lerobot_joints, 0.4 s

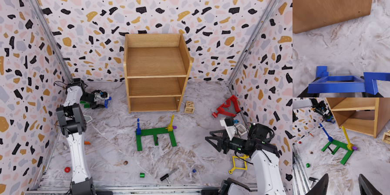R joints -24 53 37 -48 -66 -41, 220 -244 190, 55 74 -40, 65 -67 -34, 49. L joints 13 153 136 -66 48 108, 539 307 41, 24 -69 -68, -95 -3 -31, 62. Camera -127 69 883, 64 -3 -77, -2 -100 2
{"right_j1.pos": -24.3, "right_j2.pos": 52.8, "right_j3.pos": 37.5, "right_j4.pos": -47.8, "right_j5.pos": -65.9, "right_j6.pos": -40.7, "right_grip.pos": 54, "left_j1.pos": 12.7, "left_j2.pos": 152.6, "left_j3.pos": 136.2, "left_j4.pos": -66.1, "left_j5.pos": 48.3, "left_j6.pos": 107.6, "left_grip.pos": 68}

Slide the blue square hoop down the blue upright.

{"right_j1.pos": -24.3, "right_j2.pos": 52.8, "right_j3.pos": 37.5, "right_j4.pos": -47.8, "right_j5.pos": -65.9, "right_j6.pos": -40.7, "right_grip.pos": 56, "left_j1.pos": 12.7, "left_j2.pos": 152.0, "left_j3.pos": 135.5, "left_j4.pos": -65.4, "left_j5.pos": 48.4, "left_j6.pos": 107.6, "left_grip.pos": 55}
